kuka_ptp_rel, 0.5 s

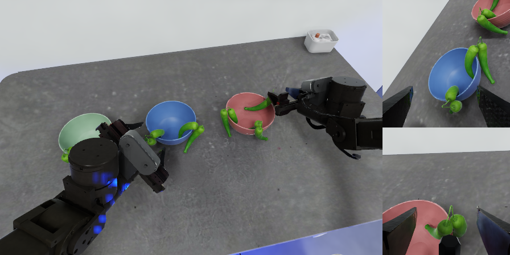R joints -8 102 49 32 -25 0, 484 -299 132, 89 30 -35, 25 -95 -17, 65. L joints -34 78 43 14 -3 40, 358 74 186, 78 -48 -40, -62 -52 -59, 69. Camera 75 35 607, 57 -11 -81, -18 -98 0

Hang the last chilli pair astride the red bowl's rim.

R: PTP_REL {A1 0.78, A2 -20.60, A3 -1.40, A4 -23.97, A5 5.23, A6 -0.08}
R: GRIP(66.1)
L: GRIP(69.3)
